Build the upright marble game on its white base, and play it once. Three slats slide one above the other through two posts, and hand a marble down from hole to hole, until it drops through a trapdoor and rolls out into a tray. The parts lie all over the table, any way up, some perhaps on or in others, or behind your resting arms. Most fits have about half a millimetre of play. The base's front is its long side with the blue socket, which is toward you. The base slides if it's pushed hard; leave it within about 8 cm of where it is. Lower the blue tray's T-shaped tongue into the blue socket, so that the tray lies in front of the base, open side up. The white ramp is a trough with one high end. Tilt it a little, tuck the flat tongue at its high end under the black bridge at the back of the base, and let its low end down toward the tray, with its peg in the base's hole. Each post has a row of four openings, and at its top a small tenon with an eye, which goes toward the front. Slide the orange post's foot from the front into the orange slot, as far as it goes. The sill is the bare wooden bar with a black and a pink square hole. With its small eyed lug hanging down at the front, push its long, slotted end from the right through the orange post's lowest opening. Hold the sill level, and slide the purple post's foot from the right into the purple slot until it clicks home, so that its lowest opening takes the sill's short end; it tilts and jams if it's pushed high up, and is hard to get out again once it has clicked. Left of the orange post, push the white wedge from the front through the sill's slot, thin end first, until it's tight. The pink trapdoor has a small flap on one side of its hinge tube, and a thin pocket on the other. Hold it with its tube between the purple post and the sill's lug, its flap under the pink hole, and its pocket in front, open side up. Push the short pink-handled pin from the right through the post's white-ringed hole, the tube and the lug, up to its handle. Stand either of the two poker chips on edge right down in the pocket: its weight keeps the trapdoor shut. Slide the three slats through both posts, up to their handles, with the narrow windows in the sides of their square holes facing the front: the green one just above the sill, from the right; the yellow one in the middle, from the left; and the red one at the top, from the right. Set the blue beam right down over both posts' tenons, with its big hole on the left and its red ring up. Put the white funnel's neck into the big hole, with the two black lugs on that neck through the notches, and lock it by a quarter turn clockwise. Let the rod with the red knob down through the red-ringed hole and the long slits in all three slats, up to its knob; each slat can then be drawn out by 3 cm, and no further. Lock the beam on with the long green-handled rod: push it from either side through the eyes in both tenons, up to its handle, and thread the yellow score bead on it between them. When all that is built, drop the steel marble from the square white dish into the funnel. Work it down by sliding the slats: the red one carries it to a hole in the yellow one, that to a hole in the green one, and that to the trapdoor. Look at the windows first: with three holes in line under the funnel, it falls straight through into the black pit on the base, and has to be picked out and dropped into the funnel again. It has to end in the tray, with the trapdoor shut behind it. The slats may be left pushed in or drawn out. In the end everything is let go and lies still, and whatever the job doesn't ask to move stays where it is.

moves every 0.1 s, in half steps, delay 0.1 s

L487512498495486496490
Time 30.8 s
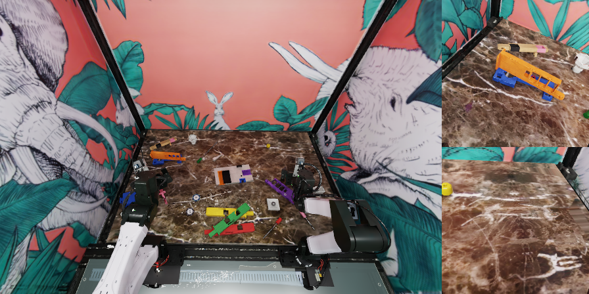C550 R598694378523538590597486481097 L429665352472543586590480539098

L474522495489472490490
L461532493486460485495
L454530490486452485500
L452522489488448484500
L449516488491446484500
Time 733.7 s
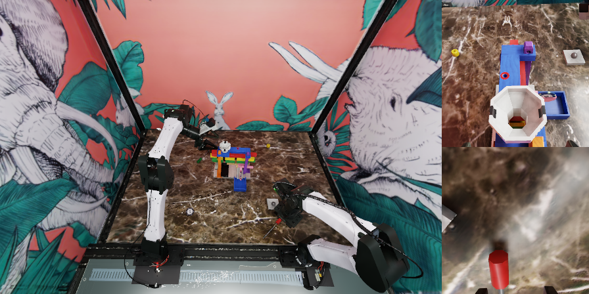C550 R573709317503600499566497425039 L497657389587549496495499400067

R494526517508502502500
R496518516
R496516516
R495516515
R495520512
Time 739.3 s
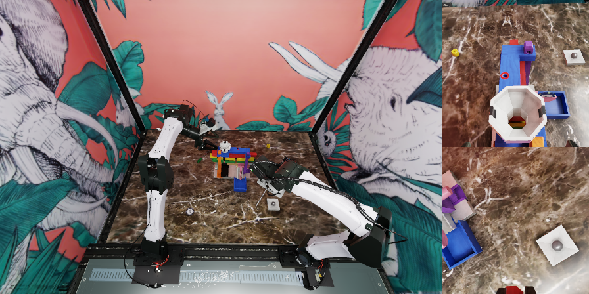C550 R554669346518585550583514446014 L497657389587549496495499400067

R456404586554484478490
R450400589555484479490
R448400589555482479490
R444396591556482481490
R444396591556482481490
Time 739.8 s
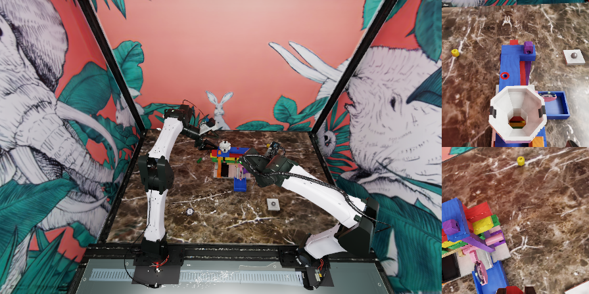C550 R546656360522565573591513461014 L497657389587549496495499400067

R442394590557482483490
R439392589560482483490
R436392589561482485490
R438402588558482484490
R441416586555484484490
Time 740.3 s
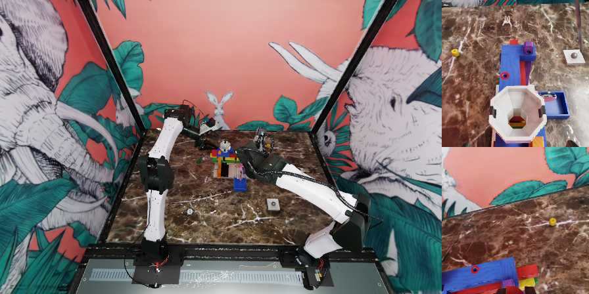C550 R536643375516539591597509479014 L497657389587549496495499400067

R456430563543488491490
R471440549537492497490
R478446538532494502490
R478456534530494503490
R476468535527492503490
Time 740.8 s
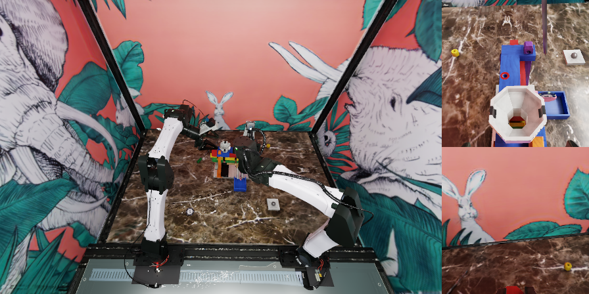C550 R529637385512519597599502488014 L497657389587549496495499400067

R475474533524492502490
R475470533525490504490
R477474528522490506490
R481484523520492507490
R482490517518492508490
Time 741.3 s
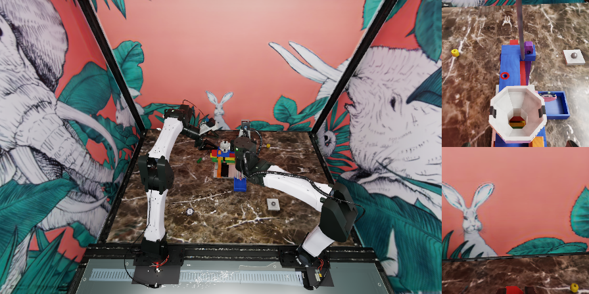C550 R526638390509510599600498491014 L497657389587549496495499400067

R484492516517494509490
R488490514515494510490
R488486514515494510490
R489488513515494510490
R488492514514494508490
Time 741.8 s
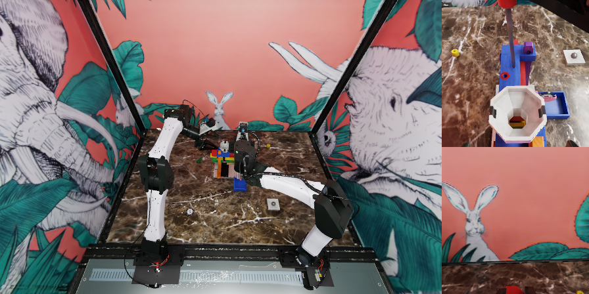C550 R524641392508506600600497493014 L497657389587549496495499400067

R490490511512494509490
R492484510512494509490
R492482507510496508490
R492482507510496508490
R492482507508496509490
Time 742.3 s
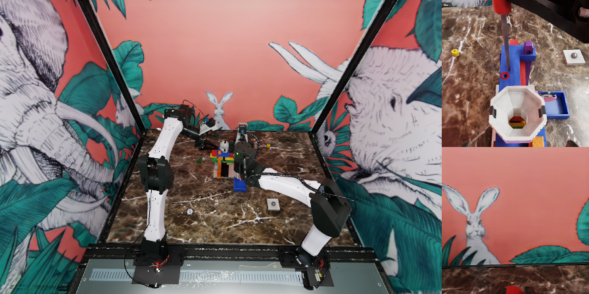C550 R524642393507503600600497493014 L497657389587549496495499400067

R494482506508496509490
R494482506508496509490
R494482506508496509490
R494482506508496509490
R494482506508496509490
R494482506508496509490
R494484506507496508490
R495488503504498507490
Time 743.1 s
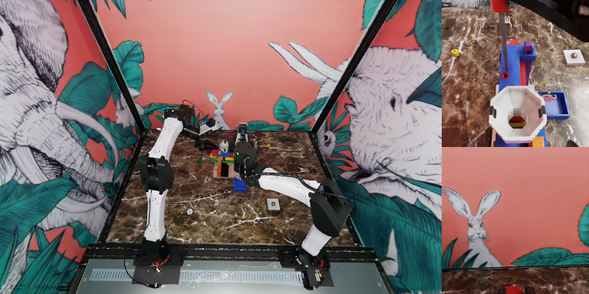C550 R524641393506502600600498494014 L497657389587549496495499400067

R497490502
R497492502
R497492502
R498492501
R498490501
R498490501
R498490501
R498490501
R498490501
R498490501
R498490501
R498490501
R498492501
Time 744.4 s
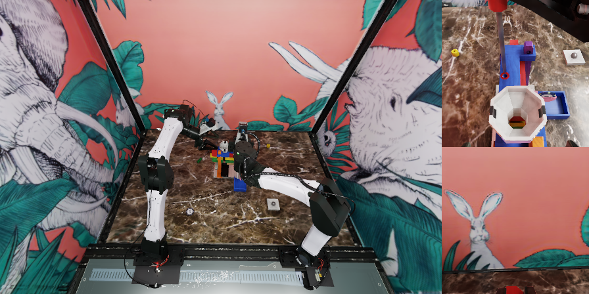C550 R523640393506501600600500494014 L497657389587549496495499400067

hold
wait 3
R497508499
R496514500496500498490
R497514499
R497510499
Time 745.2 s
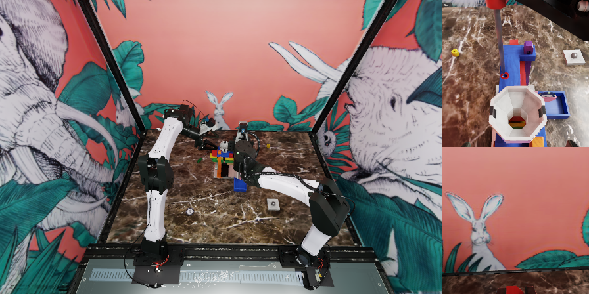C550 R523640394506501600600501494014 L497657389587549496495499400067

R499506498
R499506498
R499506498
R499506498
R499506498
R499506498
R499506498
R499504498
hold
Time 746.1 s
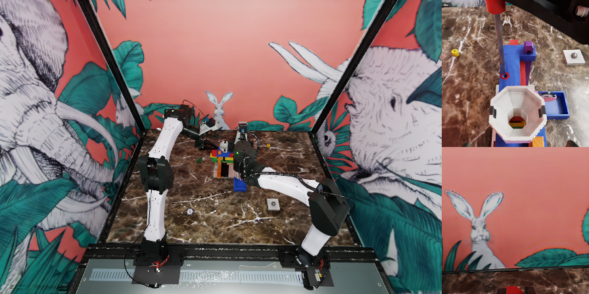C550 R523641394506502600600500494014 L497657389587549496495499400067

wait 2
R500504500
R500506500
R501508502499500498490
R500508500
R498510501
R498510501498500497490
R498512501
R500512500
R500512500
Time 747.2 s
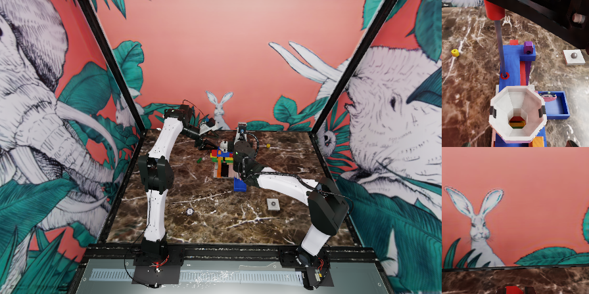C550 R523642394506502600600499494014 L497657389587549496495499400067

R500512500
R498514501498500497490
R498516501
R500514500
R500512500
R500512500
R500512500
R500512500
R500512500
R500512500
R500510500
R500510500
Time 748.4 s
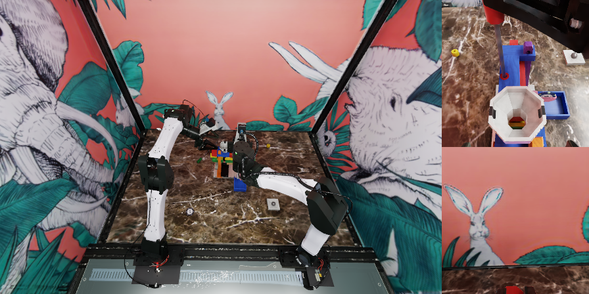C550 R523643394506503600600499494014 L497657389587549496495499400067

R499508498
R499506498
hold
hold
hold
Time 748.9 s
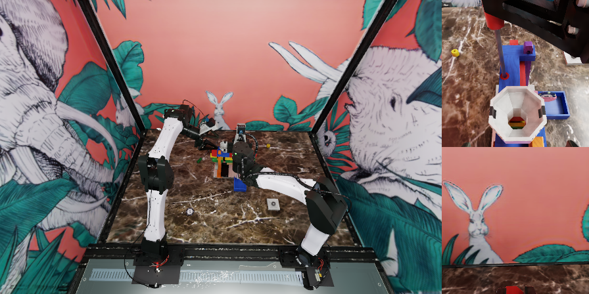C550 R522644394506504600600497494014 L497657389587549496495499400067

hold
hold
R502496499
R502496499
R505496497505498504490
R506494494509498511490
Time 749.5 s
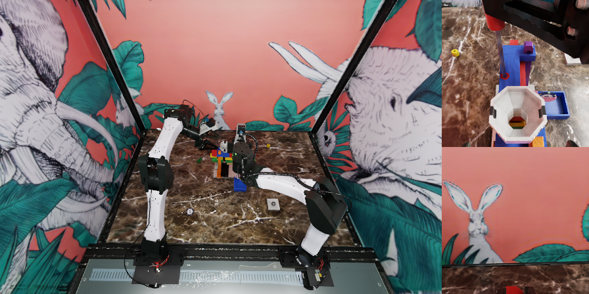C550 R523645394506503600600498494014 L497657389587549496495499400067

R506498494508498509490
R504496495507498508490
R501492497505498504490
R502496499
R500500500
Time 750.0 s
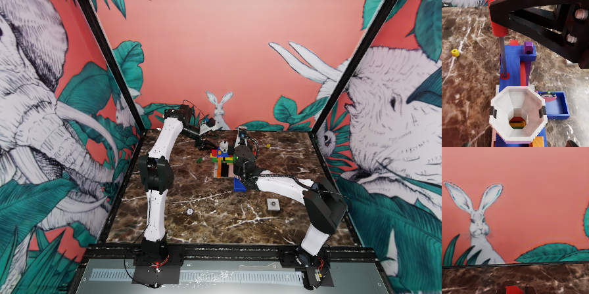C550 R523647393505501600600500495014 L497657389587549496495499400067

R500508500
R500512500
R498512501
R497514502
R499514503
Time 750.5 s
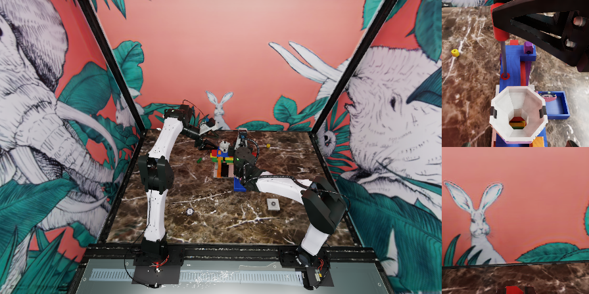C550 R523648393505500600600501495014 L497657389587549496495499400067

R498512501
R498514501
R499514503
R498514501
R499514503
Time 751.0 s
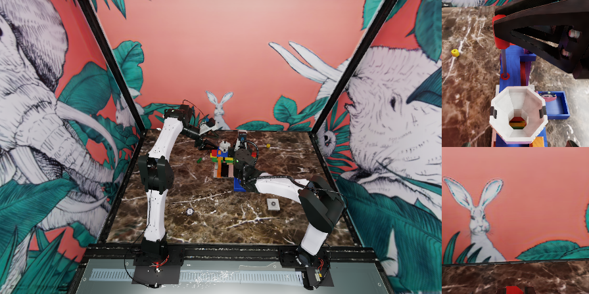C550 R523651393505500600600501495014 L497657389587549496495499400067

R499514503
R498512501
R498514501
R498516501
R498514501
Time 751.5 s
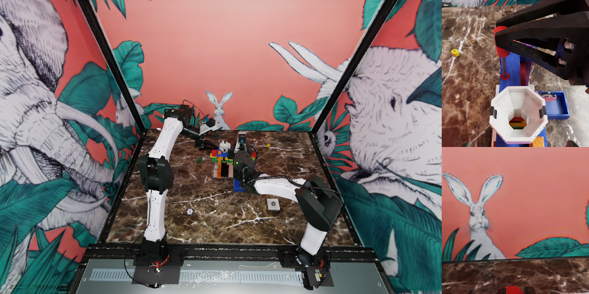C550 R523654393505500600600501495014 L497657389587549496495499400067

R498514501
R498514501
R498512501
R498514501
R498516501
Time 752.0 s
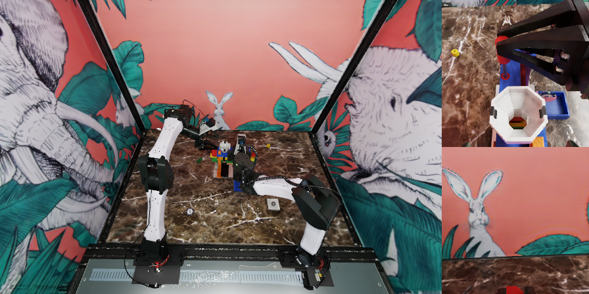C550 R523657393505500600600501495014 L497657389587549496495499400067

R498514501
R498516501
R498514501
R498512501
R499516503
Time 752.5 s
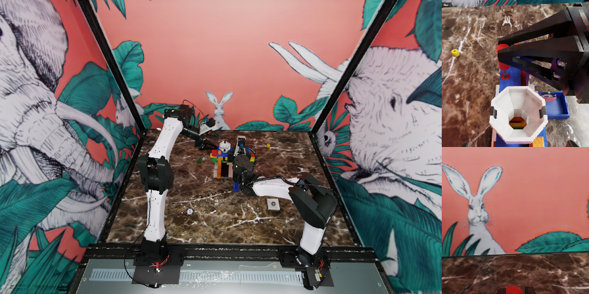C550 R523660393505500600600501495014 L497657389587549496495499400067

R498516501
R498516501
R498520501
R498526504
R497528502
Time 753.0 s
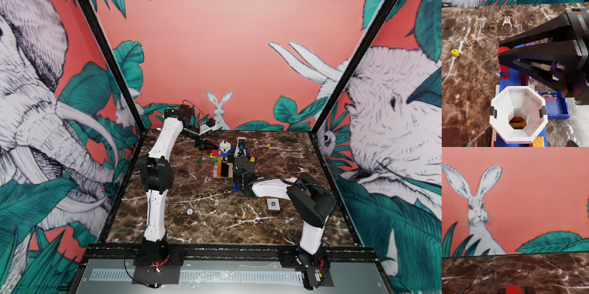C550 R523661393505499600600502495014 L497657389587549496495499400067

R500500500500500500490
hold
hold
hold
R498504501496500498508
R498504504494500497500
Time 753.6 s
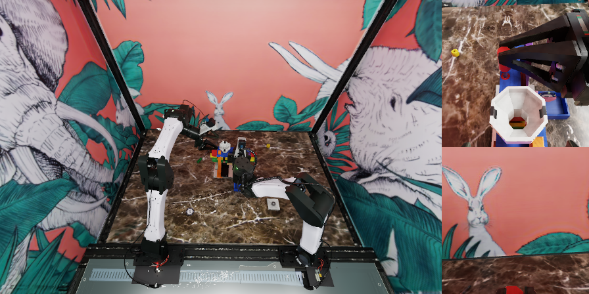C550 R523661393505498600600502495014 L497657389587549496495499400067

R498510504491500496500
R498510504494500497500
R499508503
R499510503
R499514503
